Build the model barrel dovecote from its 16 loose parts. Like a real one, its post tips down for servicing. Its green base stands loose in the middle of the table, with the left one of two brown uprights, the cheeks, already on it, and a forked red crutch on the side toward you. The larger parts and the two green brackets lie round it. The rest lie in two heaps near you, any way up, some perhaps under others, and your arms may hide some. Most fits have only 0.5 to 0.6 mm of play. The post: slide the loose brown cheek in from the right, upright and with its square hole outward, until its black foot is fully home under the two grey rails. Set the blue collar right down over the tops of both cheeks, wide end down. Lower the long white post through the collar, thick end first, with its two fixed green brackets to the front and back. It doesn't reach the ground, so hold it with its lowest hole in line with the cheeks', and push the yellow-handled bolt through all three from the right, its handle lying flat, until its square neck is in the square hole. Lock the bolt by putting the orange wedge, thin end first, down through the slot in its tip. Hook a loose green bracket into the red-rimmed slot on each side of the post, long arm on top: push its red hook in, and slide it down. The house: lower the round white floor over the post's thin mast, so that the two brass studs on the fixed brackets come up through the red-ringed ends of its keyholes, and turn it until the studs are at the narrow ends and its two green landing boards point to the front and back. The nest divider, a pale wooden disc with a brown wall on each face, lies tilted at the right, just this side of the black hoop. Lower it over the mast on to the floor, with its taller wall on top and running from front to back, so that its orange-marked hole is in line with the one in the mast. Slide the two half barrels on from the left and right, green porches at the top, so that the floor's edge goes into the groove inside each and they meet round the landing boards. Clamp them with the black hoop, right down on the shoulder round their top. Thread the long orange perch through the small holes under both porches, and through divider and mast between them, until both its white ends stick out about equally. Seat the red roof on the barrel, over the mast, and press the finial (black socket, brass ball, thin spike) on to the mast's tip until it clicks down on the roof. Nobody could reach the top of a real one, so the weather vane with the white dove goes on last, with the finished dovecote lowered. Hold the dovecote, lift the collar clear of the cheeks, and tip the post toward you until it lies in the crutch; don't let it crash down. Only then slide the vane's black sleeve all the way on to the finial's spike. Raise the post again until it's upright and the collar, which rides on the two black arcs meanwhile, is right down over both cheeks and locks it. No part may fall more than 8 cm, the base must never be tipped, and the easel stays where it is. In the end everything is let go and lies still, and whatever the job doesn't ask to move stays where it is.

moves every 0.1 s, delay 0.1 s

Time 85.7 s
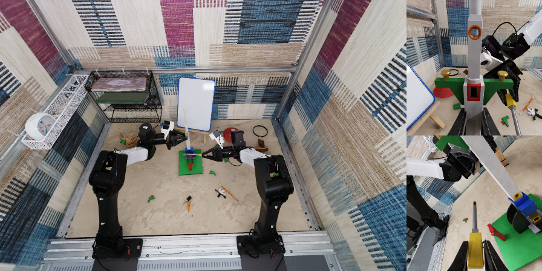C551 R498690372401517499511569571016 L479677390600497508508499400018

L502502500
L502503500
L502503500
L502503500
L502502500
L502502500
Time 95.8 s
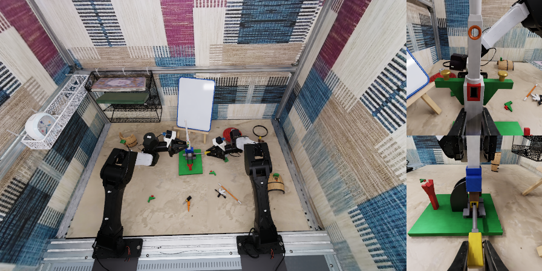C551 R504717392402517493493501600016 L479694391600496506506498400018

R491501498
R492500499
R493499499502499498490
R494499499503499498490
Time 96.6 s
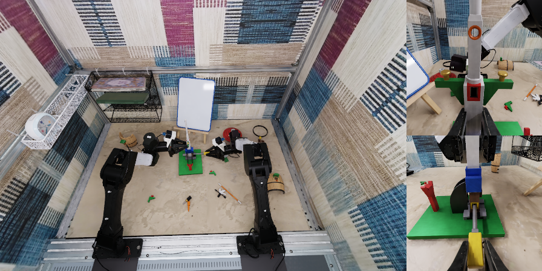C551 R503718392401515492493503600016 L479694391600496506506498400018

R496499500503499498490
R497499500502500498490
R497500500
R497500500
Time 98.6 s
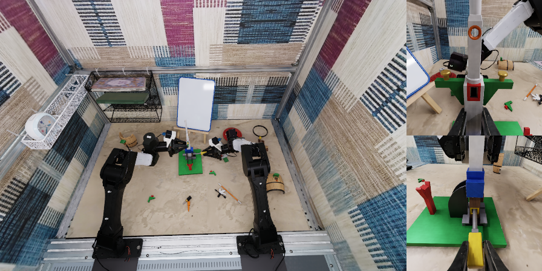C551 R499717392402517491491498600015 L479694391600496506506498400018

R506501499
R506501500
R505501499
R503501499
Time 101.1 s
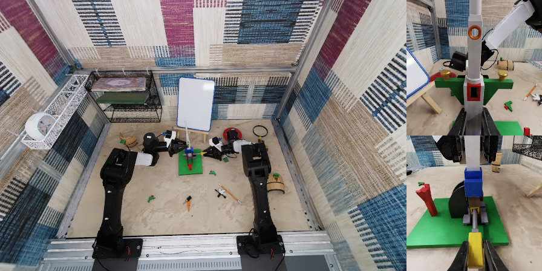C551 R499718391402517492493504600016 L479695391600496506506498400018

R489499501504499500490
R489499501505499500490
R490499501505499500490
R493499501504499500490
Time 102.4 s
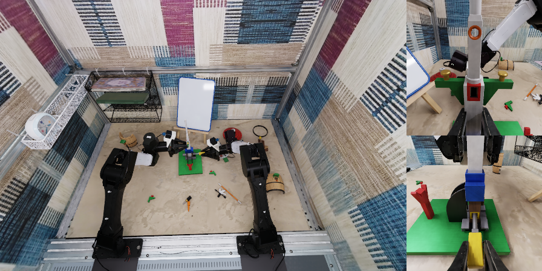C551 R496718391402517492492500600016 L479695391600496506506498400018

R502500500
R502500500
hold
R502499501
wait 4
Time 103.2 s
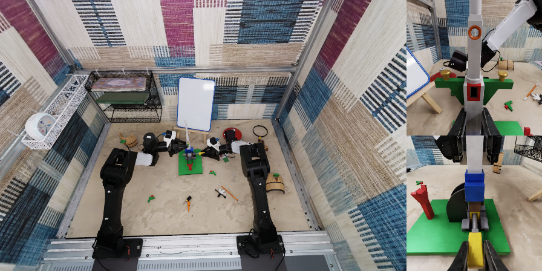C551 R496718391402517492492501600016 L479695391600496506506498400018

R498500500 L500499500500500500521
R495500500 L500499500500500500521
R492500499 L498499500500500500518
R491500499 L496501500
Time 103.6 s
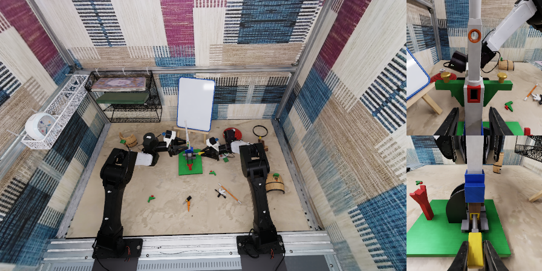C551 R495718391402518492492500600016 L479694391600496506506499400037

R492500499 L492501500
R491500498 L488502499
R494500499 L482503499
R497499499 L480504498
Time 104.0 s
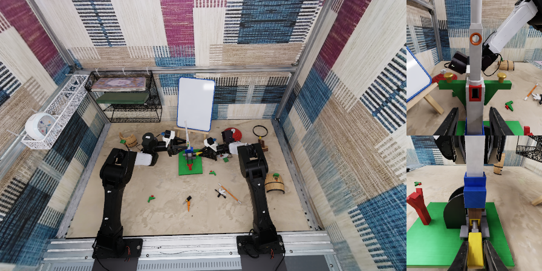C551 R492718391402517491491500600016 L477694391600495506506500400038

L482504497
L488504496
L491503495
L491503495
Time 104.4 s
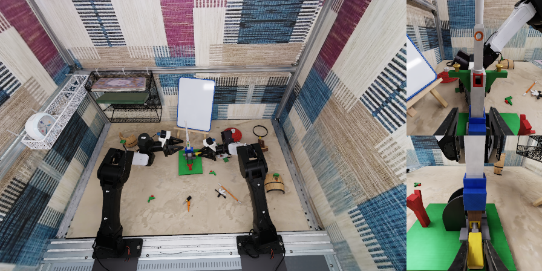C551 R491718391402517491491500600016 L472694391600495507507500400038

L489504496
L488504497
L488504497
L491504497
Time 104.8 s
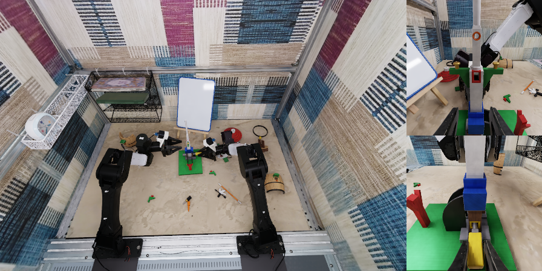C551 R491718391402517492492500600016 L470694391600495506506500400038

L494504497
L496504497
L497504497
L497504498
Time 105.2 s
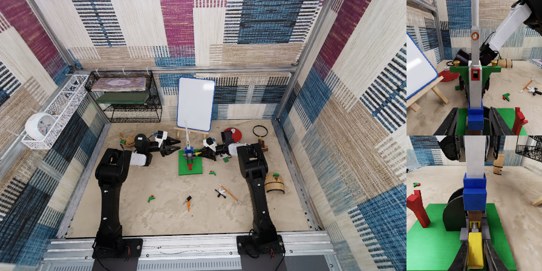C551 R491718391402517492492501600016 L469694391600495506506501400038

L497504498
L498504499
L498503499
L499503500
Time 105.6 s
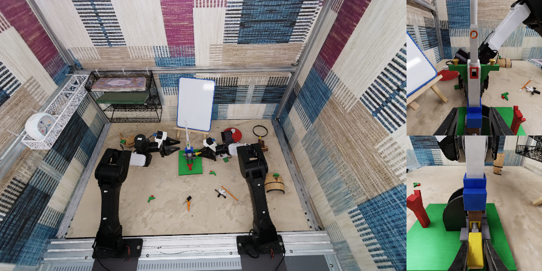C551 R491718391402517492492501600016 L468694390600495506506500400038

hold
hold
hold
hold
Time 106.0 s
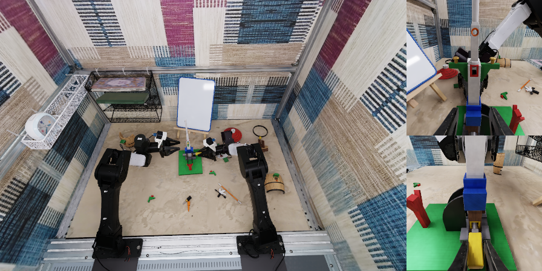C551 R491718391402517492492501600016 L468695390600496506506498400038

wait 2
R497500500
R494500500
R492500499
R489500499
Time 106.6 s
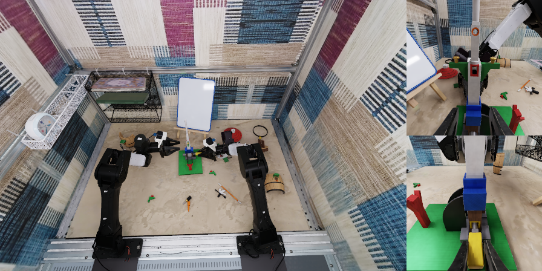C551 R491718391402517492492501600016 L468695390600496506506497400038

R487500499
R484499499
R486500499
R489500499
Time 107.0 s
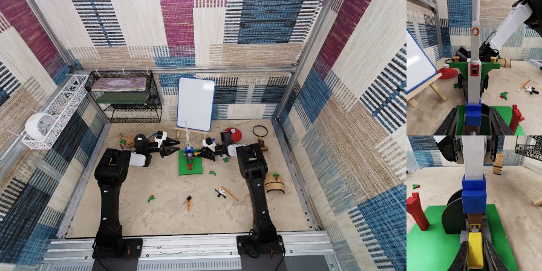C551 R490718391402517492493502600016 L468695390600496506506497400038

R491500499
R492500499
R492500499
R493500499
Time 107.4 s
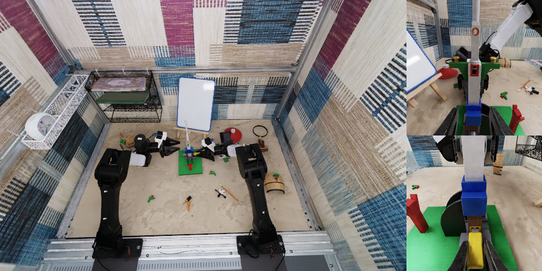C551 R489718391402517492493502600016 L468695390600496506506498400038

R494500500
R496500500
R498500500
hold
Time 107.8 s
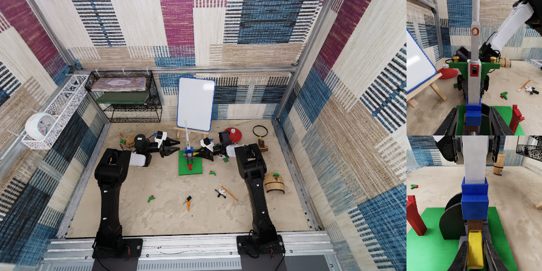C551 R488718391402517492492501600016 L468695390600496506506498400038

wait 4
R499500500500500500514
R498500500500500500514
R499500500500500500512
R503501502
R507501505
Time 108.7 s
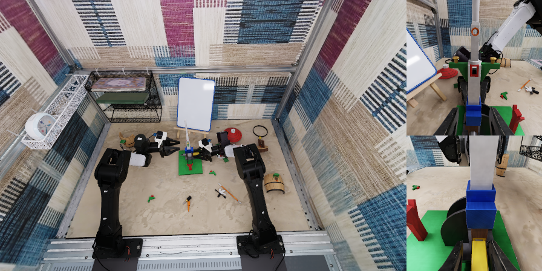C551 R485717389402517490490501600028 L468695390600496506506498400038

R507501504
R507501503
R509500503
R511499502
R513498501
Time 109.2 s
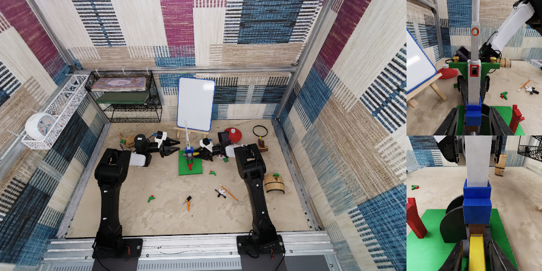C551 R487718390402517492492501600028 L468695390600496506506498400038

R516496501
R518494502
R525493501
R530492499501500500500
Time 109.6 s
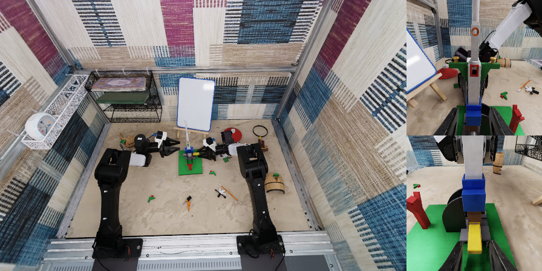C551 R492717391402517492493502600028 L468695390600496506506498400038

R520489486497507496495
R507486472494513492495
R496482463493516489500
R486478470496518488500
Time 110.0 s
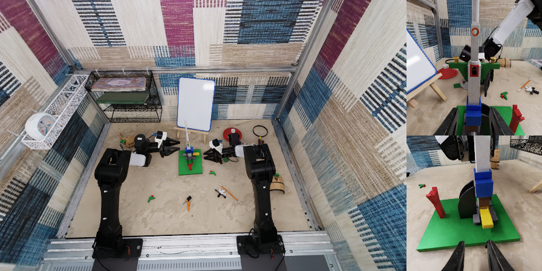C551 R499716384402521498500509600024 L468695390600496506506498400038

R487484482498516490500
R491493482495520489500
R493499479492522487500
R494502473490525486500
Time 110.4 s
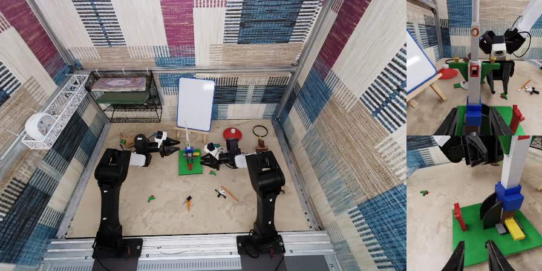C551 R495710373405531509514514598024 L468695390600496506506498400038

R493499474491525485500
R496502478491527485500
R499506479490528485500
R501510478489528484500
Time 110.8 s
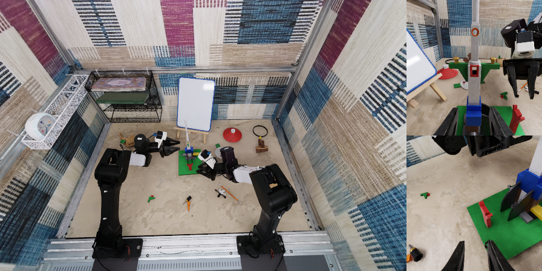C551 R491708360413545522534521592024 L468695390600496506506498400038

R503512478489528483500
R504514477488529483500
R507517476488529482500
R509519476488530482500
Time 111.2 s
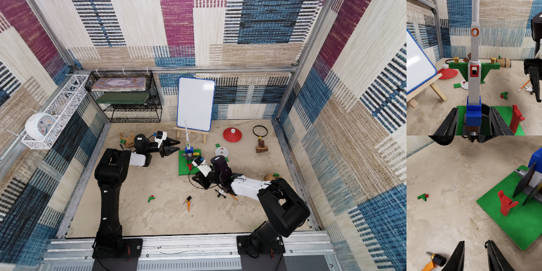C551 R487707349425558533554523581024 L468695390600496506506498400038

R512519476488530481500
R513518475489530481500
R512514476490530482500
R509507479492530483500
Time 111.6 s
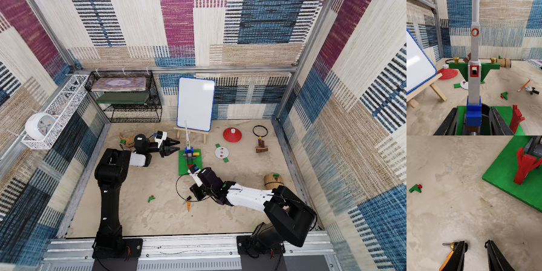C551 R485712337443574537573523565024 L468695390600496506506498400038

R508503480493529483500
R509505479493529483500
R511510477492528481500
R516512486495522484500
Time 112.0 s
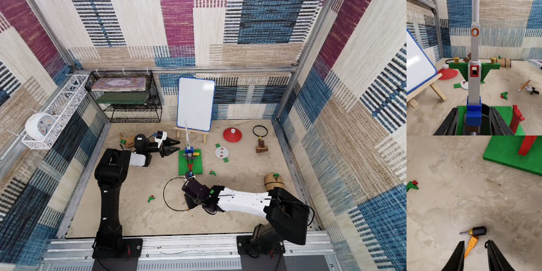C551 R482711327461584538587520546024 L468695390600496506506498400038

R515510488497520485500
R513507489498518486500
R506505487499515487500
R506503493500511489500
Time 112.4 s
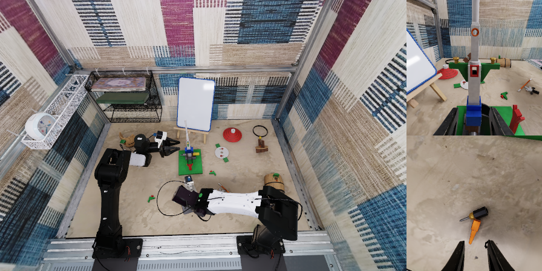C551 R482714321476590536595513530024 L468695390600496506506498400038

R509504496501510490500
R509504498502509490500
R506503496502508490500
R504502497503507491500
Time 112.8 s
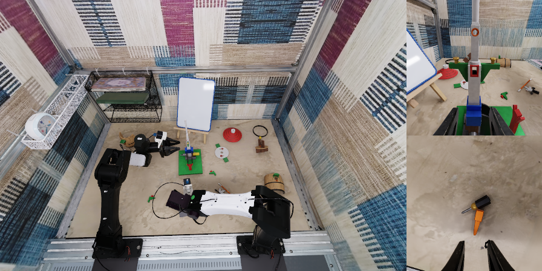C551 R481714317484593533597509521024 L468695390600496506506498400038

R505502498503507491500
R506503498503506491500
R506503498503505491500
R506502501504504492500
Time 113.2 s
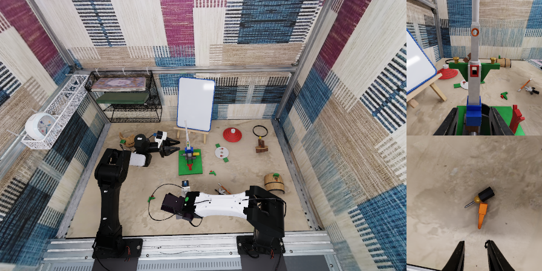C551 R479714314488594532598507516024 L468695390600496506506498400038

R507502504505503493500
R508502506505502494500
R508502506505501494500
R507502506505500494500
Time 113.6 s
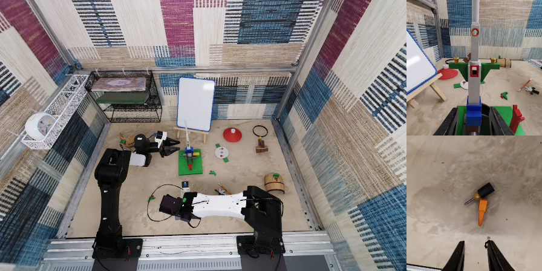C551 R479714313490595531599506513024 L468695390600496506506498400038

R507501506505500495500
R505501506505500495500
R503500504504500497500
R501500503503500498500
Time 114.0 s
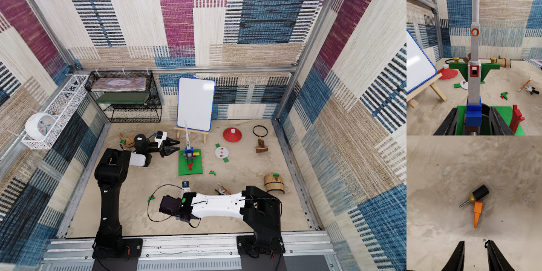C551 R481715314494594534599502513024 L468695390600496506506498400038

hold
hold
hold
hold
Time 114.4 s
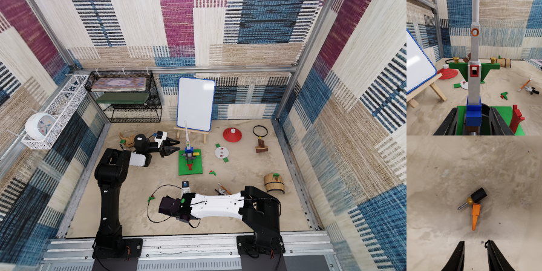C551 R481715315495593536599500513024 L468695390600496506506498400038

hold
R499509503500507501500
R498518506500514501500
R498521508500513502500
R498519509500509502500
